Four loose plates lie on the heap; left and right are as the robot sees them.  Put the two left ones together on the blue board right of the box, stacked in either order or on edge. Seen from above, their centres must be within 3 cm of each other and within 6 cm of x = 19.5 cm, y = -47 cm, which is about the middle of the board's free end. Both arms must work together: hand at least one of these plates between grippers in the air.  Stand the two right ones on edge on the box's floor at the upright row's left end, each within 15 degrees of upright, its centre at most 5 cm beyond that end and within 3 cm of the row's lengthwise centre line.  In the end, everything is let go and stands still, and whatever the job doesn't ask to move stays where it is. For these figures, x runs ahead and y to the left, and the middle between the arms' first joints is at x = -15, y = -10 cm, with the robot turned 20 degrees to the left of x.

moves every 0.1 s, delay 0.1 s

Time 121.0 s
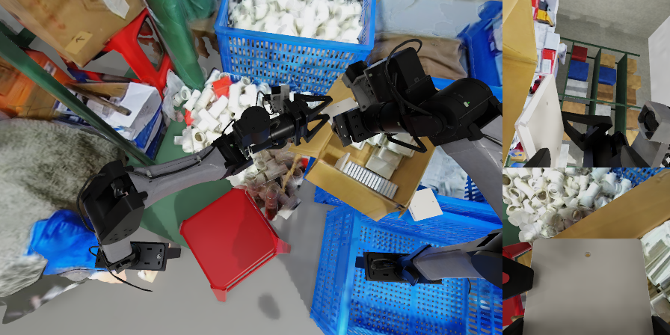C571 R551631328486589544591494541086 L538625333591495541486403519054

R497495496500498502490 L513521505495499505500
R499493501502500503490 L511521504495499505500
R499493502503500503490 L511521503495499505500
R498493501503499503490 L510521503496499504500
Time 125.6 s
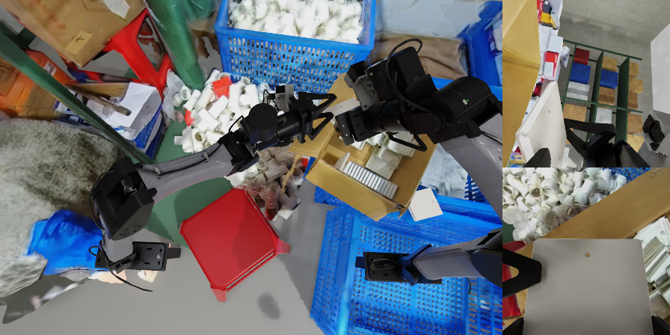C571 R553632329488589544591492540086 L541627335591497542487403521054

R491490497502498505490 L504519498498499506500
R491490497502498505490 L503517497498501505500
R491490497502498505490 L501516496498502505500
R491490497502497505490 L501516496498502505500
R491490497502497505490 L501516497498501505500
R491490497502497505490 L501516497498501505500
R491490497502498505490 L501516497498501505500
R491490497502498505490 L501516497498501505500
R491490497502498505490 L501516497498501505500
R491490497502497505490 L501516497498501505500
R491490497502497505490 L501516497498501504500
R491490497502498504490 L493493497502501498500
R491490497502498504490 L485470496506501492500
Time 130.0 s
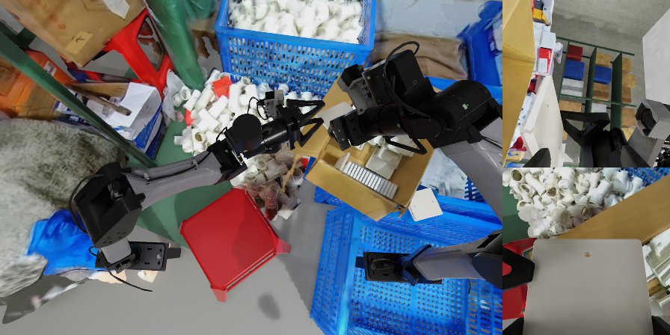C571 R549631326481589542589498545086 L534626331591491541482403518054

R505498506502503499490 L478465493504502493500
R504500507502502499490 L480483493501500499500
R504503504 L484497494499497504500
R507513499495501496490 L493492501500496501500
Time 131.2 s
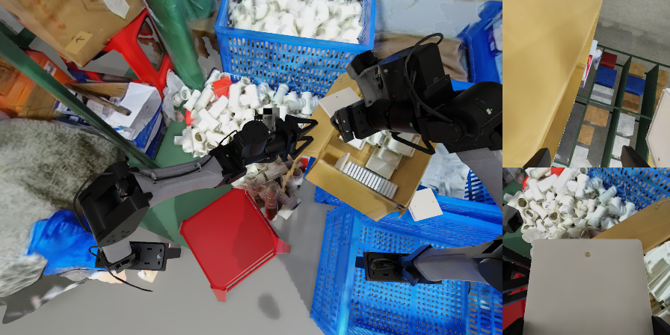C571 R548623329477582552590498543086 L533646329591515540502405530054

R507526495490501493490 L501454507508497489500
R507525495490501493490 L498450505508498488500
R506525495491501493490 L494447503509499487500
R505522495492500494490 L494447503509499487500
R504519494493500495490 L495447503509499487500
R504518494493500495490 L495448503509499487500
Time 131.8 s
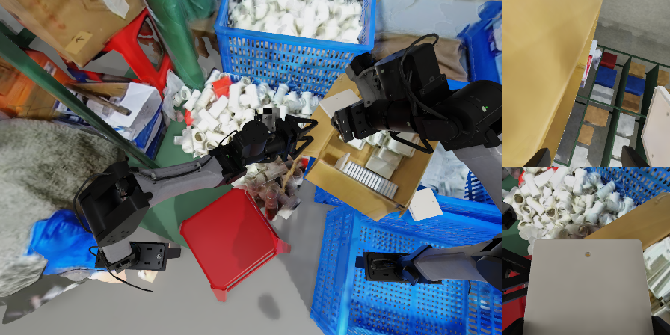C571 R549625329479584550590497543086 L533646329591515540502405530054

R504518494493500495490 L494447504509499487500
R504518494493500495490 L494447504509499487500
R504518494493500495490 L495447503509499487500
R504518494493500495490 L495447503509499487500
R503517495494500496490 L495447503509499487500
R502514497495500497490 L495447503509499487500
R501509497497500498490 L495447503509499487500
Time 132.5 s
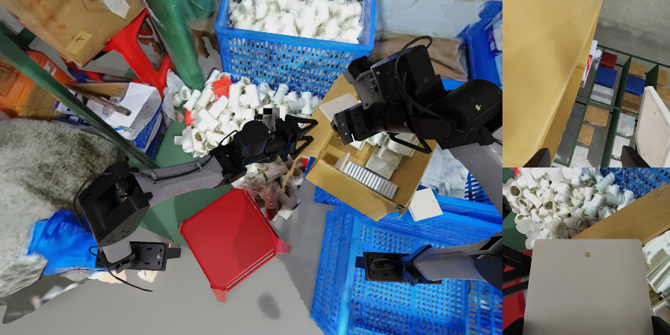C571 R550628328482586547590496543086 L533646329591515540502405530054

R501505498 L495447503509499487500
R501504499 L495448502508499487500
R501504499 L496450502508499488500
R501504499 L496456502507499489500
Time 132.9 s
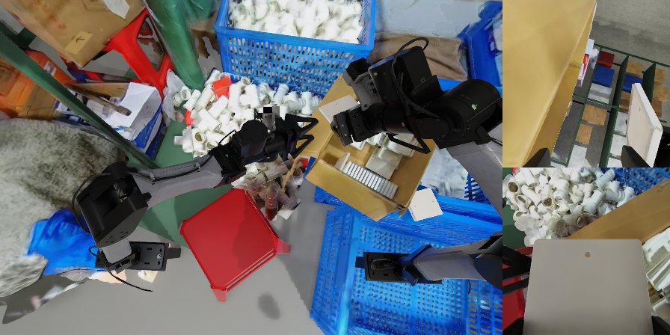C571 R550629328482587546590496542086 L533643329591512540500404528054

R501504498 L497466503506499491500
R501504499 L497472503505499493500
R500503499 L497473503505499493500
R500502499 L497473503505499493500
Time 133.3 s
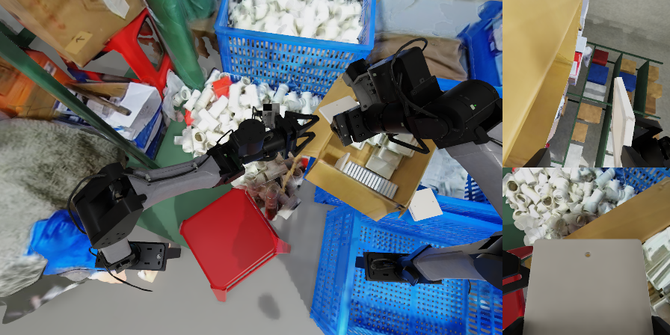C571 R550629328482587546590496543086 L533640329591509540497404527054

R500502499 L497473503505499493500
R500502499 L497473503505499493500
R500502499 L497473503505499493500
R500502499 L497475503504499494500
R500502499 L498480503503499495500
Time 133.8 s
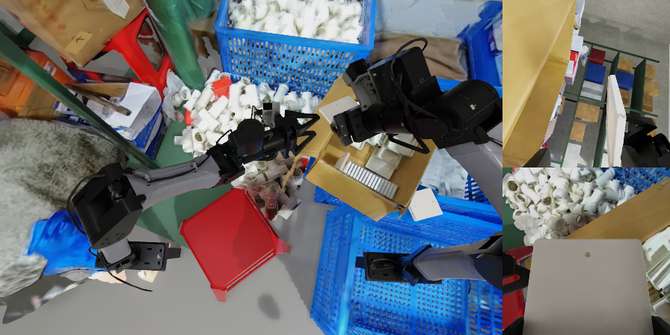C571 R550629328482587546590496543086 L533637329591506540495403525054

L499487503502499497500
L500493503
L500495503
L500495503
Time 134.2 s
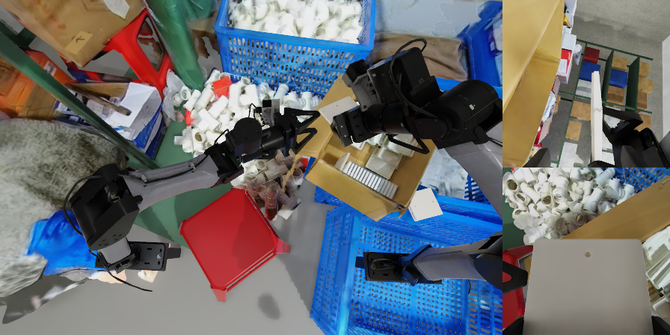C571 R550629328483587546590496543086 L532635329591503540492403523054

L500495503
L507501504500499500500
L513508506499498502500
L520511509498498503500
L526520511497498505500
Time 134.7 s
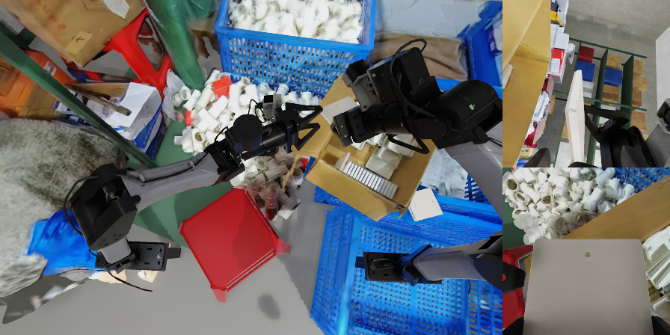C571 R550630328483587546590496543086 L533628330591497541488403520054

L529535512495498508500
L528547511493498511500
L522551509492498512500
L518549506492499512500
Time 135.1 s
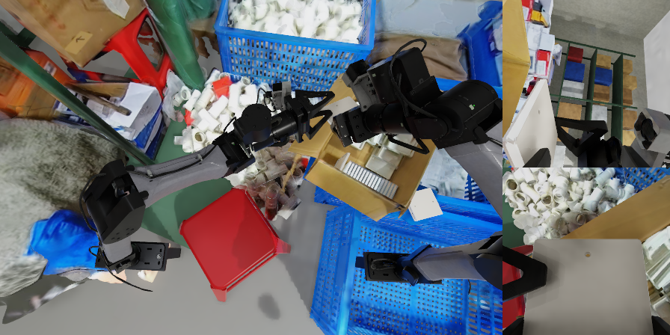C571 R550630328483587546590496542086 L539622334590493542484403518054

L514546502493499511500
L513546501493499510500
L512548500493499510500
L512547500493500510500
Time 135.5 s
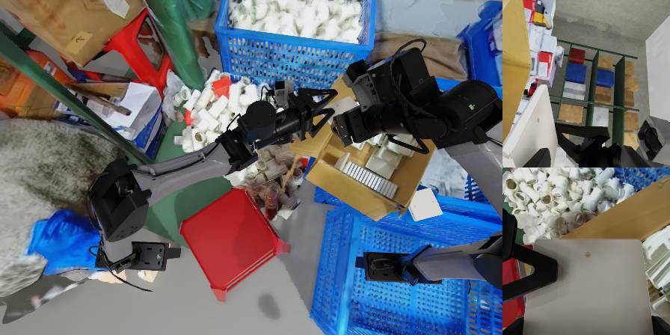C571 R550630328483587545590495542086 L540623335590494543485403518054

L509542498494501509500
L507538496495503508500
L507538496495503508500
L507538495495502508500
L508538495495502508500
L507538495495502508500
L507538495495502508500
L508538495495502508500
L508538495495502508500
L507538495495502508500
L507538495495502508500
L508538495495502508500
L508538495495502508500
L508538495495502508500
L507538495495502508500
L507538495495502508500
L506538496495502508500
L506538497495502508500
L506538497495502508500
L506538497495502508500
L506538497495502508500
L506538497495501508500
L506537498495501508500
L505535498495501507500
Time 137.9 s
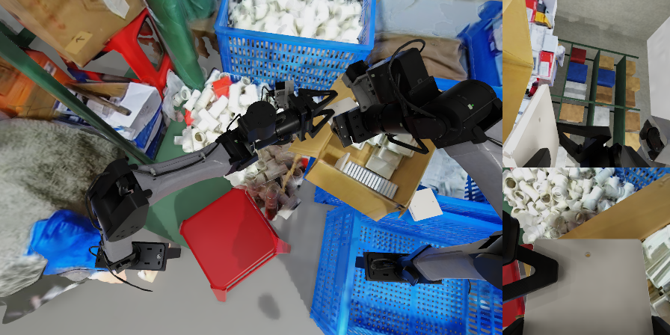C571 R550630328483588545590495542086 L540623335591495542485403519054

R500497500 L505533498495501507500
R500497501 L505533498495501507500
R500497501 L505533498495501507500
R501500500500499502490 L500505497499500502500
R503503500 L494476496503500496500
R509502503 L494473496503500496500
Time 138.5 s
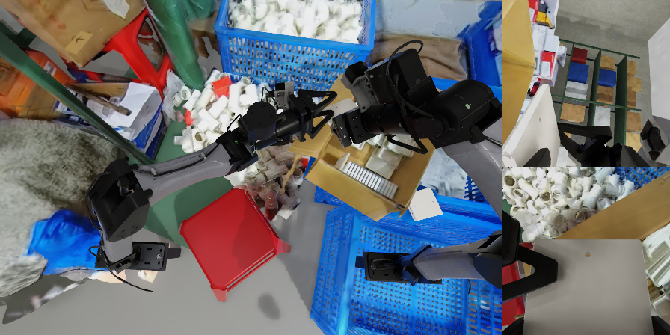C571 R550631327484588544590495542086 L540624335591495542486403519054

R514498507502499503490 L494470496503500495500
R521488506503498503490 L494471496503500495500
R524481502502497502490 L494471496503500495500
R518480503502497497490 L494471496503500495500
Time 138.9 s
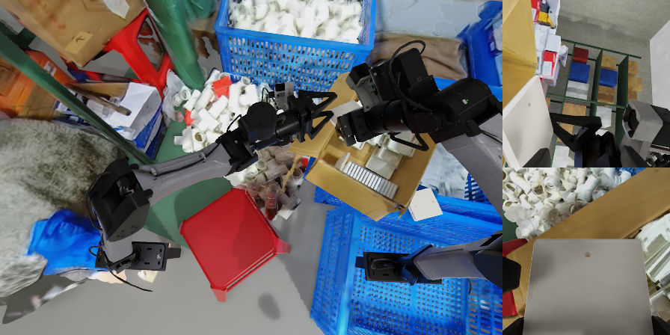C571 R556635330486590541591496540086 L540625335591496542487403519054

R511481505501497492490 L494471496503500495500
R503475503501498492490 L496481498502499497500
R502479502499500491490 L499492500501499498500
R503481497498500491490 L499493500
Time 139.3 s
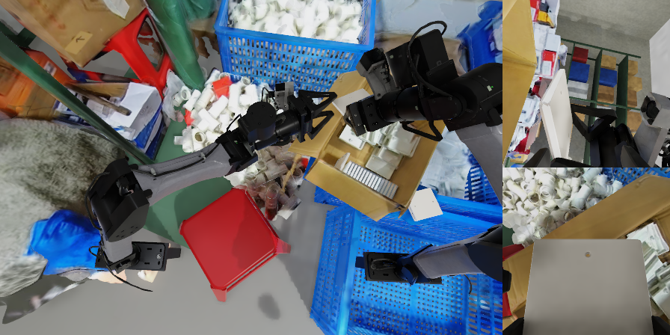C571 R558627333488589544591493540086 L540624335591496542486403519054

R503480493498499491490 L499494500
R505484492498499492490 L499494500
R506491492498499492490 L499494500
R507498491497499493490 L499494500
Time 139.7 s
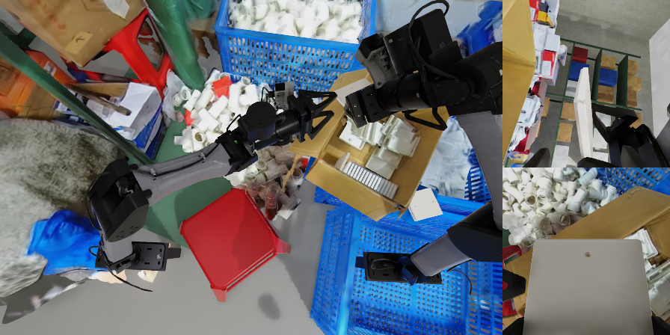C571 R556621334491589545591489541086 L540624335591495542486403519054

R506501492497499494490 L499494500
R505500494498499496490 L499494500
R504499496499499496490 L499494500
R501493497502498500490 L499494499
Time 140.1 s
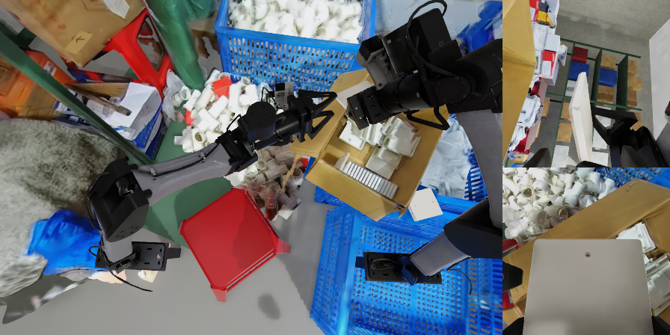C571 R557621333493590543590487541086 L540624335591495542486403519054

R498488498504498503490 L499494500
R498489498504498503490 L500494499
R498489499504498503490 L499494499
R498489498504498503490 L499494500
R499489498504498503490 L499494499
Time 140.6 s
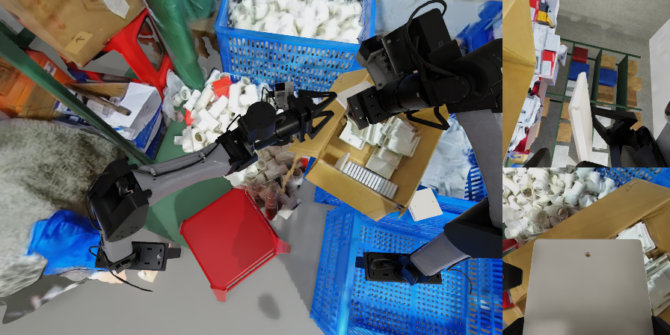C571 R557621333493590543590487541086 L540624335591495542486403519054

R499489498503498502490 L499494500
R499488497503498502490 L500494499
R499487497504498503490 L500494499
R499488497504498503490 L499494500
R499488497503498502490 L499494499
R499488497503498502490 L499494499
R499488497503498502490 L499494500
R499488497503498502490 L500494499
R499489497503498502490 L499494499
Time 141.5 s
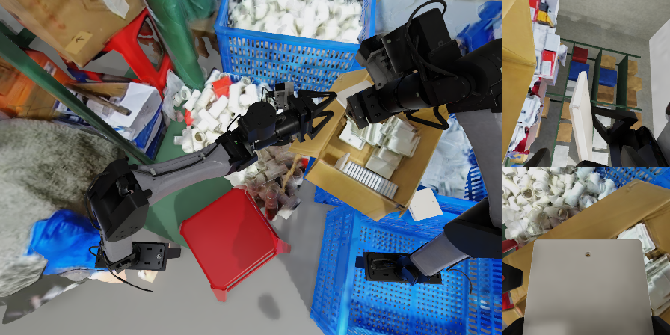C571 R557621333493590544590487541086 L540624335591495542486403519054

R499491497503498502490 L499494500
R500492497502498502490 L499494500
R500492497502498502490 L499494500
R500492497502498502490 L499494500
R500492497502498501490 L500494499
R500492497502498501490 L500494499
R500492497502498501490 L499494500
R500492497502498502490 L499494500
R500492497502498501490 L500494499
R500492497502498501490 L500494499
R500492497502498501490 L499494500
R500492497502498501490 L499494500
R497492495503499502490 L499494500
R495492493504500503490 L500494499
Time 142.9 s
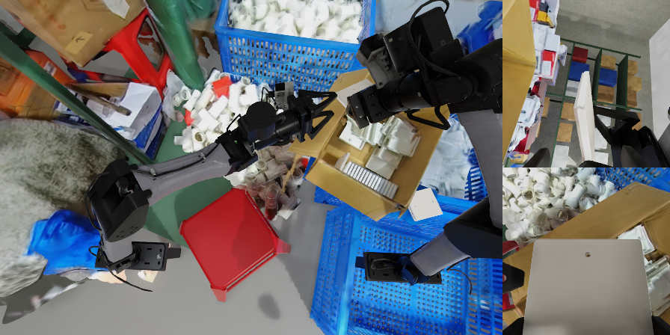C571 R557620333493589544590487541086 L540624335591495542486403519054

R494492493506501503490 L500494499
R493493493508501502490 L499494500
R490494495509502504490 L500494499
R489494497509502504490 L500494499
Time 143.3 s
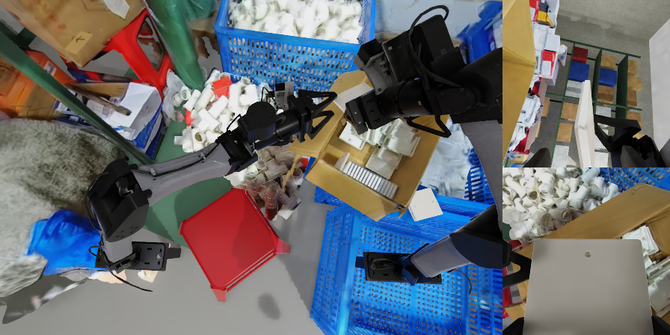C571 R555620330490589545589488543086 L540624335591495542486403519054

R489494500509503505490 L499494500
R490493501509503505490 L500495499
R493494502507503504490 L500495500
R495494503507503503490 L499494500
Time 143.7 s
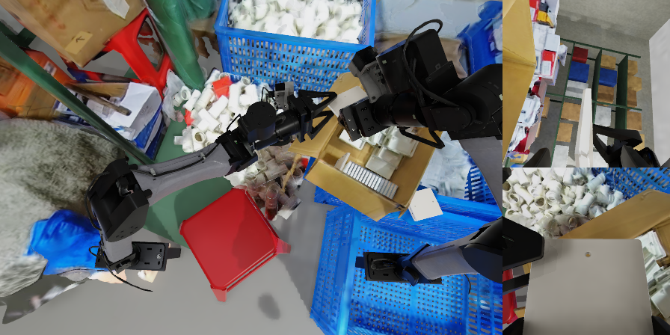C571 R551620328487586549589489544086 L540624335591495542486403519054

R498494504506504502490 L499494500
R500495503505503501490 L500494499
R501494503504503501490 L499494500
R502494503504503501490 L500494499
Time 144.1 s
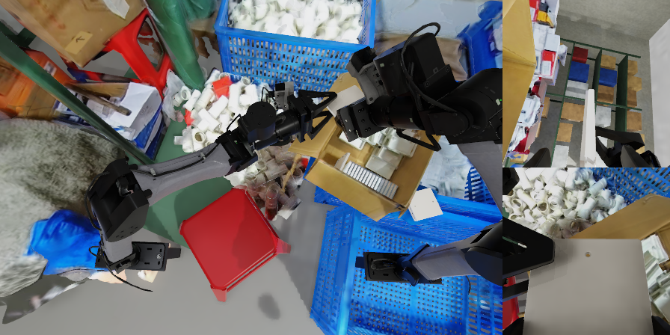C571 R550620328486585550589490543086 L540624335591495542486403519054

R499499503501502501490 L500494500
R497503503499501502490 L500494499
R497503503 L499494500
R497503503 L499495500
R497503503 L499494500
R496503503 L500494500
R496503503 L500494500
R497503503 L499495500
R497503503 L500494499
R497503503 L500494500
R497503503 L500495500
R497503503 L499494500
R497503503 L500495500
R497503503 L500495499
R497503503 L500494499
R497503503 L500494499
R497502503 L500494499
R497503503 L500495500
R498503502 L500495500
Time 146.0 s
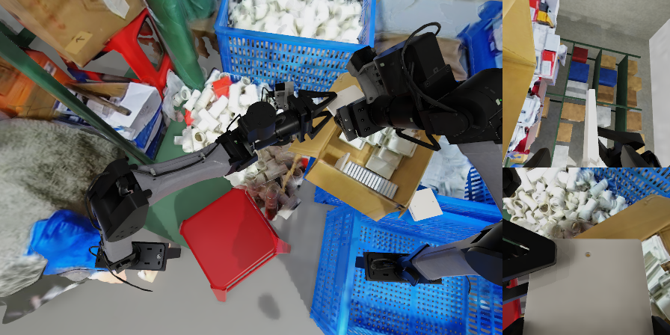C571 R549620328485585550590491543086 L540624335591495542486403519054

R498503502 L499494500
R499503502 L500494499
R499503502 L500495500
R499503502 L499494500
R499503502 L500494500
R499503502 L500495499
R499503502 L500495500
R498503502 L500494500
R498506502499500499490 L500498500500500499500
R498508503498500499490 L500500500500500500500
R498509504 L500500500500500500460
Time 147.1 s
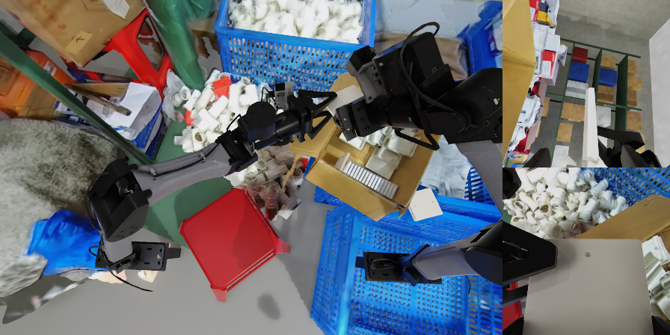C571 R549620328484585550590491543086 L540624335591495542486403519054

R498509503498500498490 L500500500500500500460
R499507502 L500500500500500500463
R500506502 L500500500500500500484
R500505501 L500499500500500499491
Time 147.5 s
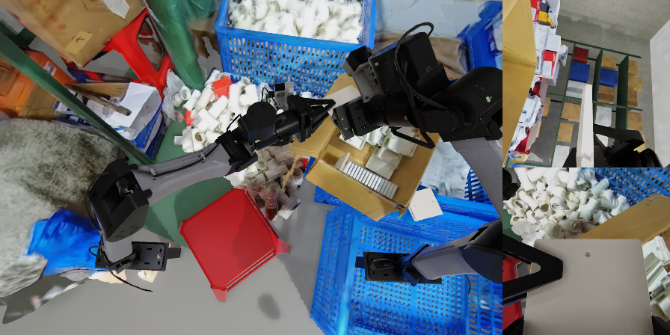C571 R548621329485585550590491543086 L540624335591496542487403519010

R500505501 L500499500500500500491
R501502500 L500499500500500500491
R502500499500500499490
R502500499500500500514
R502500499500500499506
R502500499500500499505
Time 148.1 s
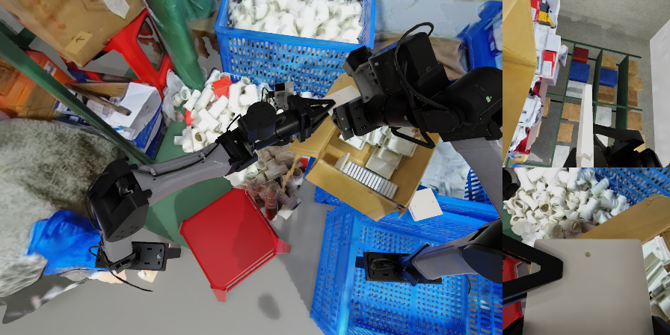C571 R548621329485585550590491543088 L540624335591496542487403519009

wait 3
R506499495499501497500
R510497491498502494500
R511480479498502500500
R512464469499502506500
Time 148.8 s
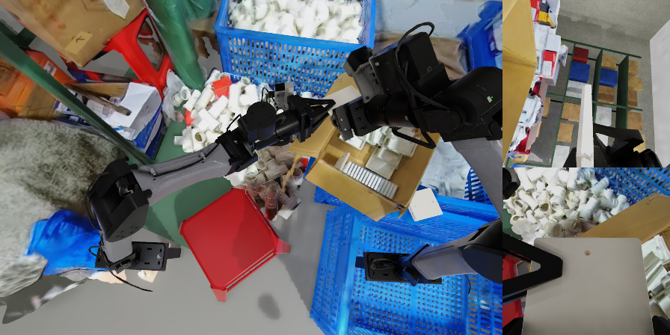C571 R549620328485586550590491542091 L540624335591496542487403519009

R511468474501509518500
R512477480502515528500
R513483482502521538500
R510478490505526546500
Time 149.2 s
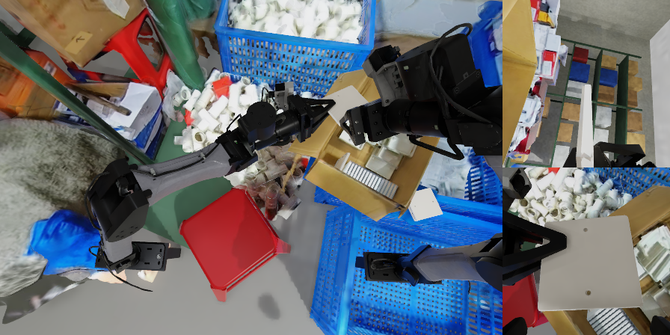C571 R552615322477583551594505534091 L540624335591496542487403519009

R505477496507528550500
R501476499508528552500
R504479506510531552500
R509479511512534552500
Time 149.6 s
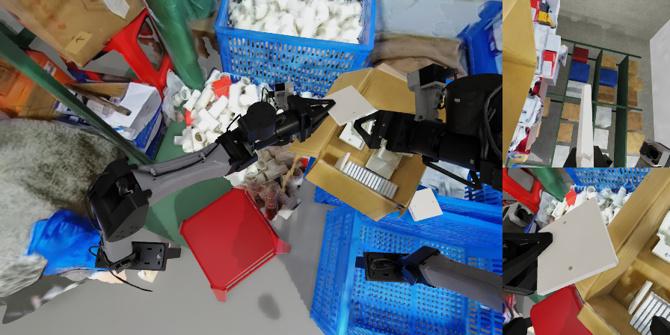C571 R557616317462569561590543507091 L540624335591496542487403519009

R506481512511533553500
R503481511512531554500
R504480514512530552500
R505480516512529550500
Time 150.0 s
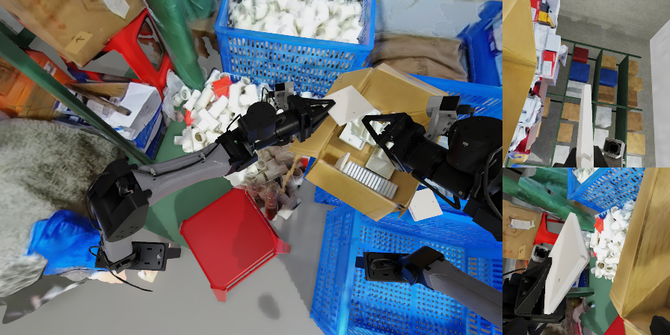C571 R558620317457549576560578484091 L540624335591496542487403519009

R500485523510524540500
R497493529507520531500
R494481530507512523500
R491472527508506518500
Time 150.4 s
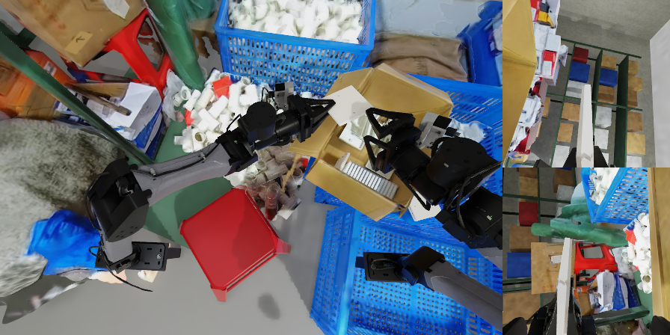C571 R557623323460533586527593476091 L540624335591496542487403519009

R492471521509502511500
R494471517510501507500
R497473513509501505500
R499475510508501504500
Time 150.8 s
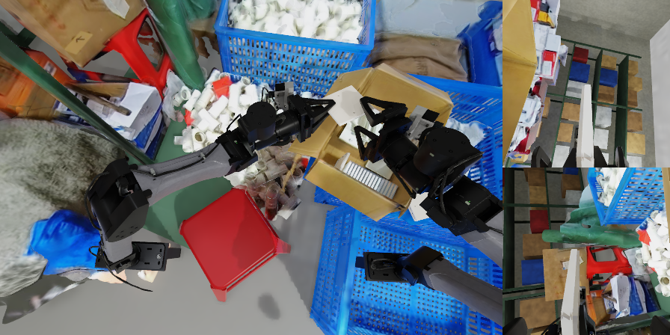C571 R554623328460529587519596477091 L540624335591496542487403519009

R501476507507501503500
R501477506506501503500
R502478505506501503500
R502480505506501503500
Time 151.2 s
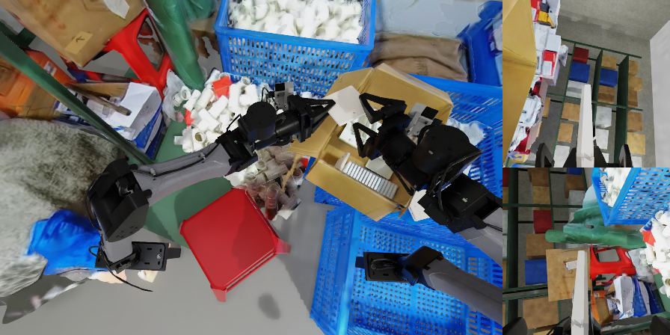C571 R553622330460527588518596479091 L540624335591496542487403519009

R503487502504501502500
R505493500502502501500
R505494500
R505494500
R504494500
R504494500
R504494500
R504494500
R504493500
R504494500
R504494499
R504494499
R504494500
R504494500
R504494499
R504494500
R504494500
R504494499
R504494500
R504494500
R504494500
R504494499
R504494500
R504494500
R504494500
R504494500
R503494500
R503495499
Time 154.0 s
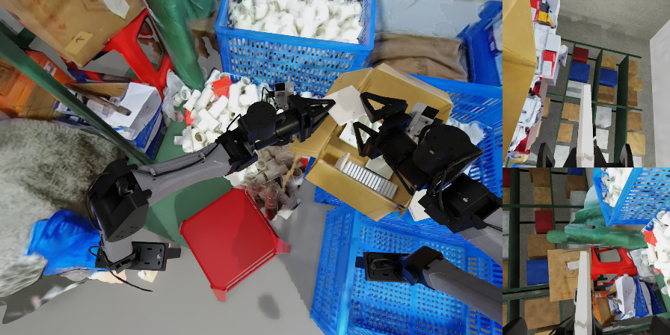C571 R553621330460526588517596479091 L540624335591496542487403519009

R502496500
R502496500
R502497500
R502497500
R501499500500500500460
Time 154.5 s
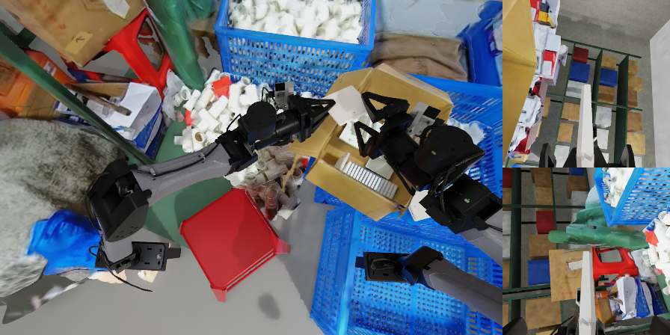C571 R553621329460526588517596479091 L540624335591496542487403519009

R500500500500500500460
R500500500500500500460
R500500500500500500460
R500500500500500500460
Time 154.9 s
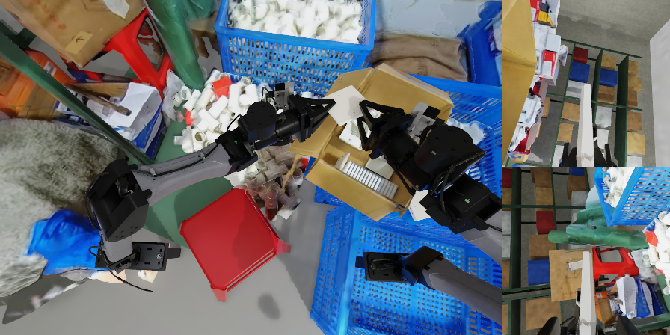C571 R554621329460526588517596479033 L540624335591496542487403519009

R500500500500500500476
R500500500500500500491
R500500500500500500491
R500500500500500500491
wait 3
L500500500500500500540
L500500500500500500540
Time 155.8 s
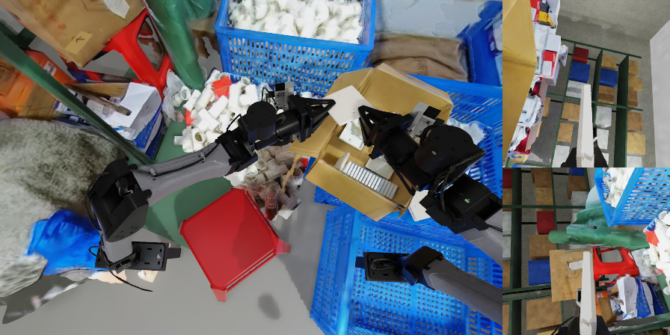C571 R554620329460526588516596479009 L540624335591496542487403519014

L500500500500500500540
L500501500500500500519
L500502500500500500513
hold
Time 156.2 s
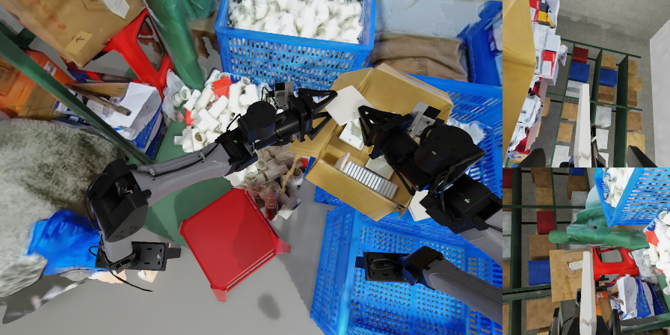C571 R554620329460526588516596479009 L540624335591496542487403519064

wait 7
R504503497498499498491
R508507495496498497491
R515503497496497497491 L491491497502501497500
R519498500496495497491 L483480493504502494500
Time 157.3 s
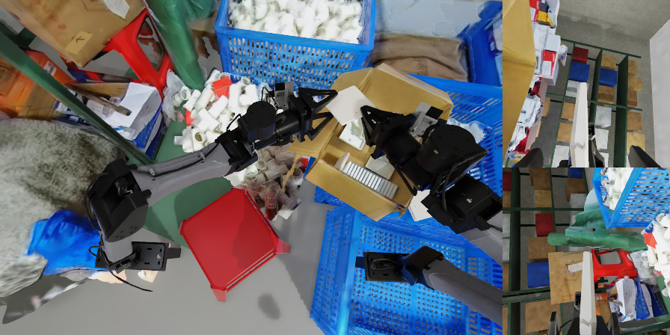C571 R556621330462527588517596478009 L540624335591496542487403519066

R517511498488490492491 L467480486505502496500
R513524495481485488491 L456482480505501498500
R508530483474479484491 L441498477502501509500
R506539474468475481491 L432512477499501518500
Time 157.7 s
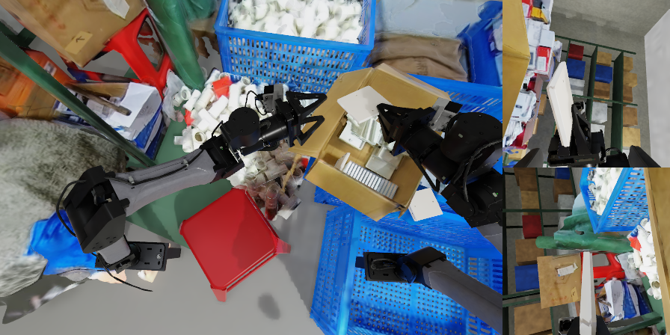C571 R565622331462537585523593470009 L530619328591493541484403517066

R504543467465473479491 L426516477500501526500
R503545463464473479491 L426520476500502531500
R499552467463475476491 L434525476500503532500
R497558470463477473491 L441535478498503533500
